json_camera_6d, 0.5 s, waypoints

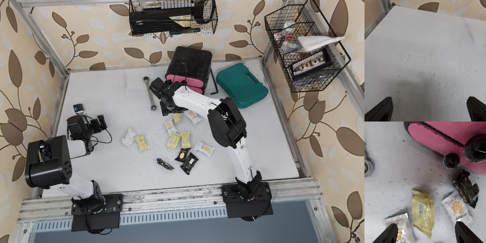R -31 -63 1047, 8 10 99, 97 -24 -6, 66. L -424 -10 1050, -12 -47 87, 97 -25 0, 90. Camera 969, -1 -50 -87
{"right": {"position": [-0.031, -0.063, 1.047], "rotation": [-0.227, -0.966, 0.120, 0.970, -0.235, -0.057], "gripper": 0.066}, "left": {"position": [-0.424, -0.010, 1.050], "rotation": [-0.213, -0.846, -0.489, 0.969, -0.246, 0.003], "gripper": 0.090}}

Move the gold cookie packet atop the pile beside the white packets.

{"right": {"position": [-0.024, -0.049, 1.046], "rotation": [-0.236, -0.954, 0.185, 0.963, -0.254, -0.085], "gripper": 0.064}, "left": {"position": [-0.424, -0.010, 1.050], "rotation": [-0.213, -0.846, -0.489, 0.969, -0.246, 0.003], "gripper": 0.090}}
